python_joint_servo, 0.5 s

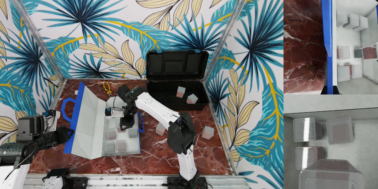R joints 44 114 106 -73 -23 -47, 257 28 158, -18 38 -91, 98 6 -17, 50. L joints 3 39 59 -70 22 -18, 177 248 245, 59 -34 -73, 7 -88 47, 5. Camera -111 -66 884, 62 -1 -78, 0 -100 1
right.servo_j([0.762, 1.983, 1.848, -1.276, -0.395, -0.812])
right.gripper.move(0.050)
left.servo_j([0.061, 0.680, 1.023, -1.226, 0.390, -0.319])
left.gripper.move(0.005)

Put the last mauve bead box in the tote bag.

right.servo_j([0.762, 1.986, 1.850, -1.244, -0.402, -0.811])
right.gripper.move(0.039)
left.gripper.move(0.000)
